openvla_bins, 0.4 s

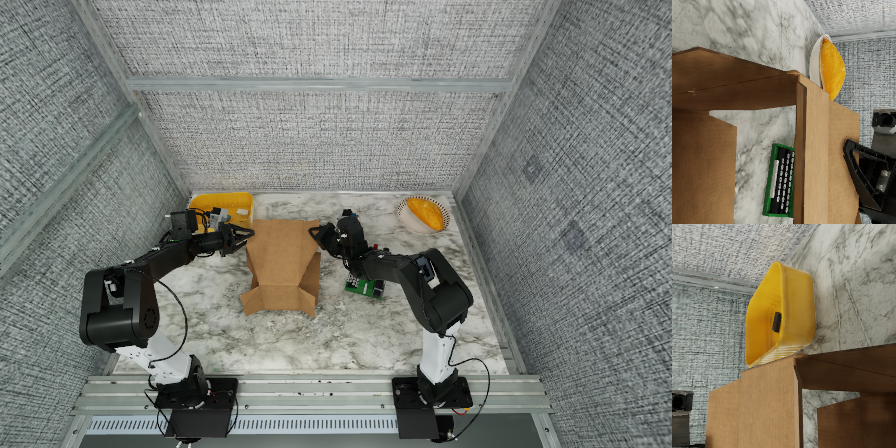R -73 23 902, -71 -31 63, 39 58 72, 3. L -269 35 880, 81 -15 56, 38 -59 -71, 26. Camera 873, 0 -63 -78

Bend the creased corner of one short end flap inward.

127 129 127 128 128 128 0 106 146 102 123 122 133 70
